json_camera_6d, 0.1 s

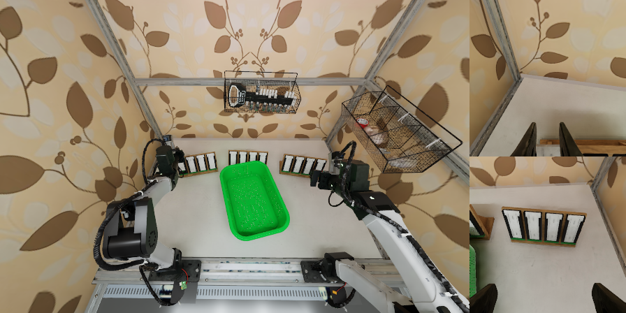R 373 76 663, 8 -20 98, 100 6 -7, 94. L -305 -39 797, -20 -54 82, 98 -15 14, 24. Camera 792, -1 -63 -77
{"right": {"position": [0.373, 0.076, 0.663], "rotation": [0.046, -0.978, -0.205, 0.996, 0.061, -0.065], "gripper": 0.094}, "left": {"position": [-0.305, -0.039, 0.797], "rotation": [-0.051, -0.826, -0.561, 0.978, -0.154, 0.138], "gripper": 0.024}}

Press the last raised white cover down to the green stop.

{"right": {"position": [0.374, 0.076, 0.663], "rotation": [0.047, -0.978, -0.205, 0.996, 0.062, -0.066], "gripper": 0.094}, "left": {"position": [-0.302, -0.029, 0.810], "rotation": [-0.066, -0.846, -0.529, 0.979, -0.158, 0.131], "gripper": 0.023}}
